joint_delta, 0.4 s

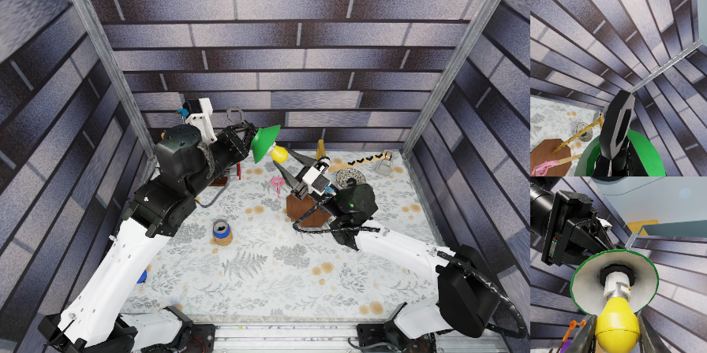R joints 40 85 56 63 -20 -22, 298 18 445, 38 76 53, 60 -64 48, 38. L joints -33 72 96 -27 1 -48, 320 95 508, 83 -55 -6, -33 -58 74, 13. Camera -120 59 893, 63 0 -78, 0 -100 0

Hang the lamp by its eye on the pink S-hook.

R492502505494472593462 L499499498498498502487
